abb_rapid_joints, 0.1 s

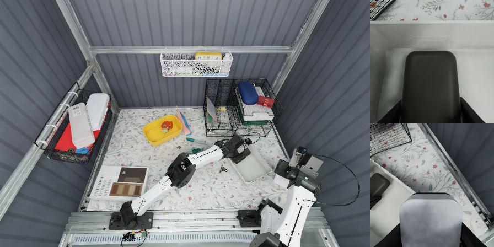R joints -41 40 41 -51 -7 -9, 179 -428 177, 56 -33 -76, -49 -87 1, 59. L joints -59 159 141 -31 4 6, 339 -282 20, 28 -61 -74, -91 -42 1, 62. Camera -123 55 895, 63 -1 -78, -2 -100 0
T_ROB_R: MoveAbsJ [-41.1,40.1,40.8,-51.0,-6.9,-8.5], vmax, fine, tool0;
T_ROB_R: g_MoveTo 59.5;
T_ROB_L: MoveAbsJ [-58.9,159.3,141.1,-30.7,4.2,5.7], vmax, fine, tool0;
T_ROB_L: g_MoveTo 62.3;

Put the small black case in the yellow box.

T_ROB_R: g_MoveTo 18.4;
T_ROB_L: MoveAbsJ [-58.9,155.8,140.6,-32.6,4.0,5.7], vmax, fine, tool0;
T_ROB_L: g_MoveTo 20.8;
